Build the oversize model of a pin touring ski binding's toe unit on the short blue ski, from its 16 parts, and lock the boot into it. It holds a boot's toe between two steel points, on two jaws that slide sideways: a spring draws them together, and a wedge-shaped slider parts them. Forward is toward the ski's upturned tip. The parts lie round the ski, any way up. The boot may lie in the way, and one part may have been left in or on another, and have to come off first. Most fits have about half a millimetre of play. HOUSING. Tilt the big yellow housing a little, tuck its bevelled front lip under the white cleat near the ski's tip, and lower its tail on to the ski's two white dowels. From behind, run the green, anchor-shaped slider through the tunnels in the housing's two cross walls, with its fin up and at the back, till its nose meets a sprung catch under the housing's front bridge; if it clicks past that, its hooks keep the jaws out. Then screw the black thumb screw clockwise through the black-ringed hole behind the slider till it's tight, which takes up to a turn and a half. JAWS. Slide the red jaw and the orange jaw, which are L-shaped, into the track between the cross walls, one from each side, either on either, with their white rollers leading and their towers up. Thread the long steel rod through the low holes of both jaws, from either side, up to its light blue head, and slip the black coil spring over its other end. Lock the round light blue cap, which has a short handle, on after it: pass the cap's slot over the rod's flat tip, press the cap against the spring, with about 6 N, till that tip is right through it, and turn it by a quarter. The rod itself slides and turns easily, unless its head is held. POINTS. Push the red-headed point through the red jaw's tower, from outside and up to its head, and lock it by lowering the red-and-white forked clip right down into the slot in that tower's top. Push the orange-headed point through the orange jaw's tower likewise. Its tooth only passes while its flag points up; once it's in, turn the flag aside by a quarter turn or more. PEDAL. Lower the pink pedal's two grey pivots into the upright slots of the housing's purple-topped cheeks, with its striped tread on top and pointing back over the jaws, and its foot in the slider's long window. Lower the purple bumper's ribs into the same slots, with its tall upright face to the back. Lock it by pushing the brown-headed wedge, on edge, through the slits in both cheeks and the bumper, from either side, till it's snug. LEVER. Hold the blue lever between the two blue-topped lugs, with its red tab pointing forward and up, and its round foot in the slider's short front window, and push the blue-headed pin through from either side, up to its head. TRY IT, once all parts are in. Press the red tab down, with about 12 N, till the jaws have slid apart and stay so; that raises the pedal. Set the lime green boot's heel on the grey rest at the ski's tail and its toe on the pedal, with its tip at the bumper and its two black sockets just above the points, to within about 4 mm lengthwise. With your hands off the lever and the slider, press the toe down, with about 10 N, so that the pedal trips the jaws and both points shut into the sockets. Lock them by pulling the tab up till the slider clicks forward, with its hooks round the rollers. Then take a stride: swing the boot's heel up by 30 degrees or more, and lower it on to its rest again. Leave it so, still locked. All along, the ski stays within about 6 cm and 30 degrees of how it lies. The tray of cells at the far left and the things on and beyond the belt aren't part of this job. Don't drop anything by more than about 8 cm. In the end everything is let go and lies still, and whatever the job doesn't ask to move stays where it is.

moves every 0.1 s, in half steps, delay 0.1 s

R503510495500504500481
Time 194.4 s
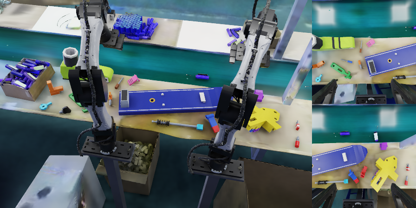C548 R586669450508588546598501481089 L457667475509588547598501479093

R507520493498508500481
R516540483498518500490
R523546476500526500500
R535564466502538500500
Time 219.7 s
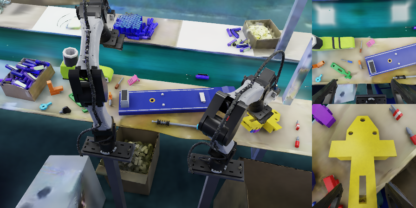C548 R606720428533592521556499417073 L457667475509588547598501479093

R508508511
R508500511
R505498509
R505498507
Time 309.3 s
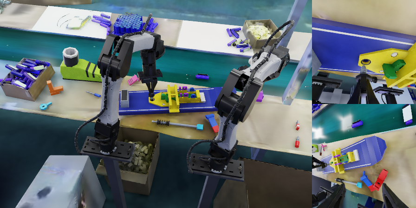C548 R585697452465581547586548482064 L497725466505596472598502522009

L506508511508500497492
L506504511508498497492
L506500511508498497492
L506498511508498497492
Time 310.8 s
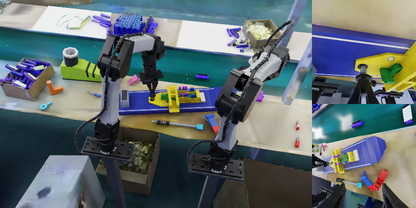C548 R585697452465581547586548482064 L499727469507597476598498522009

L495496495
L495496495
L497496494
L497496496
hold
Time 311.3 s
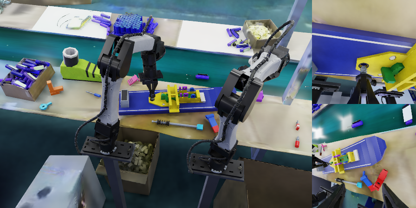C548 R585697452465581547586548482064 L498726468506596474598499522009

hold
hold
hold
hold
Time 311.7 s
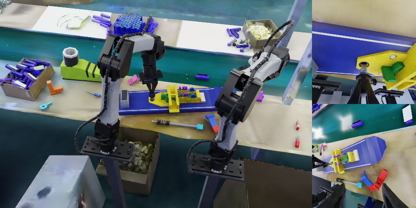C548 R585697452465581547586548482064 L498726468506596474598500522009

hold
L500500502502500502492
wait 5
L500502502504498501492
hold
L500504502
L500504502
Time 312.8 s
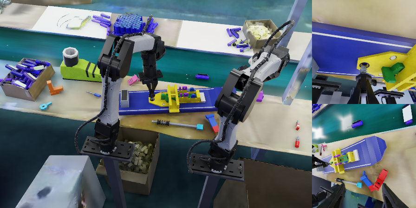C548 R585697452465581547586548482064 L498726468505597475597500522009

L500506500
L500506498
L499508496
L497512496
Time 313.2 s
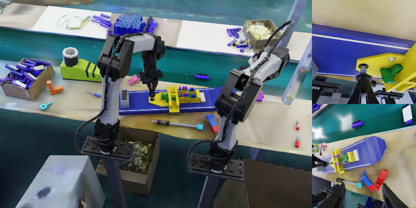C548 R585697452465581547586548482064 L498726469506597476597500523009

L497514494
L497518496
L497520496
L498520498
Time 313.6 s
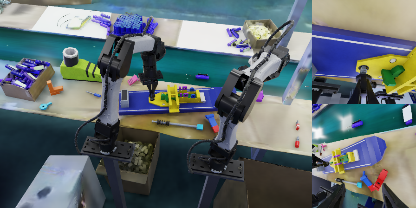C548 R585697452465581547586548482064 L498728468506597476597500523009

L498522498
L498524498
L498524498
L498522498
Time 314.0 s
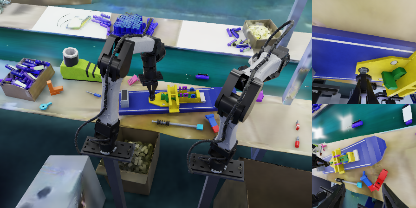C548 R585697452465581547586548482064 L498729468506597477597499523009

L498518498
L498516498
L498516498
L498516498
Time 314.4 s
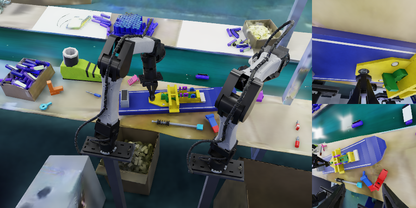C548 R585697452465581547586548482064 L498730468506597477597499523009

L498514498
L498510500
L498510500
L498510500
L498510500
L500504500500500502516
L500500498500500500516
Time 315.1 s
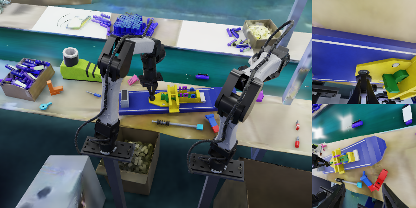C548 R585697452465581547586548482064 L498730468506597477597499522011

L500498498500500500513
L500496498
L499494496
L499494496
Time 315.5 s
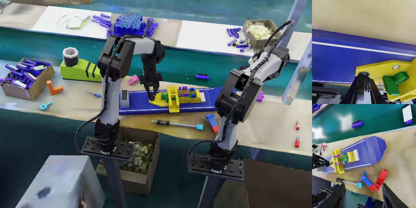C548 R585697452465581547586548482064 L498731468506597478597499522023

L499494496
L499494496
L499494496
L499494496
L499494496
L499494496
L499494496
L500494498
L502496498
hold
L503498504
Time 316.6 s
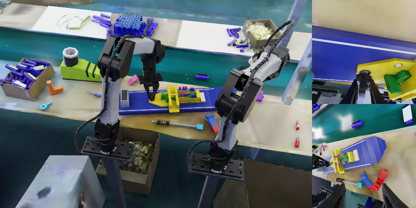C548 R585697452465581547586548482064 L498730468505597476597500522023

L503498506
L503498504
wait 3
L502500502506500501500
L502500502512502502500
L502500500518502501500
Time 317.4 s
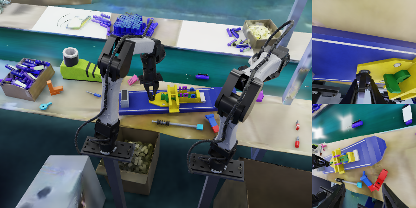C548 R585697452465581547586548482064 L498730468505597477597500522023

L500498498521502503500
L498496502523502505500
L499498506523502505500
L499500506523502505500
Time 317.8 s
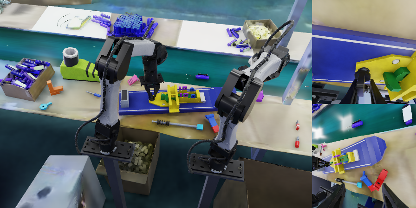C548 R585697452465581547586548482064 L499730467504599486598499520023

L497502505523502505500
L497500507525502504500
L497498507525502504500
L497498509519500503500
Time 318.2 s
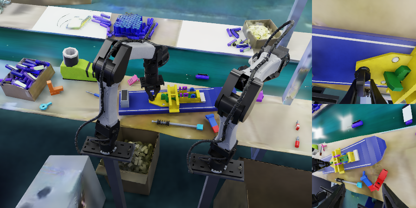C548 R585697452465581547586548482064 L499730466502600495598499518023

L498500510514498502500
L498502510510498502500
L497502507507498503500
L497502505
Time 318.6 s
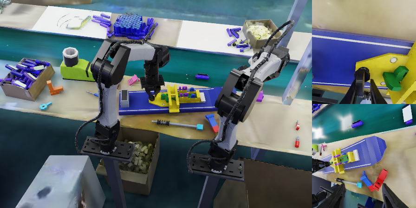C548 R585697452465581547586548482064 L499730467501600499598500519023

L496500503
L498500502
hold
hold
